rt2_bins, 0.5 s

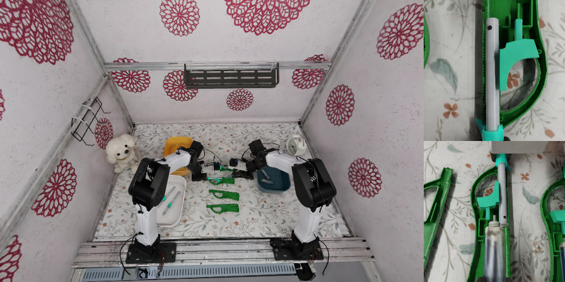R 330 -67 57, -2 71 -71, 100 2 -1, 14. L 336 83 19, -1 -40 -92, -100 -1 1, 12. Camera -121 56 880, 64 -1 -77, -2 -100 0

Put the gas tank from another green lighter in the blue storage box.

0 133 97 150 124 133 82 255 127 128 127 128 128 128 230
